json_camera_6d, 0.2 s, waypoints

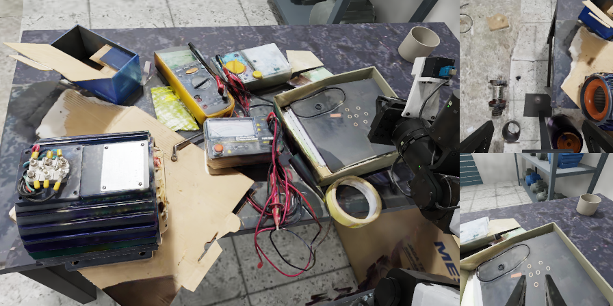R 281 -91 584, 0 -61 79, 99 12 10, 21. L -415 -20 246, -23 6 97, 96 -15 24, 95. Camera 555, 13 -52 -85
{"right": {"position": [0.281, -0.091, 0.584], "rotation": [0.157, -0.780, -0.606, 0.988, 0.123, 0.098], "gripper": 0.021}, "left": {"position": [-0.415, -0.020, 0.246], "rotation": [-0.162, -0.986, 0.026, 0.960, -0.152, 0.236], "gripper": 0.095}}

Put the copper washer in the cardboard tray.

{"done": true}
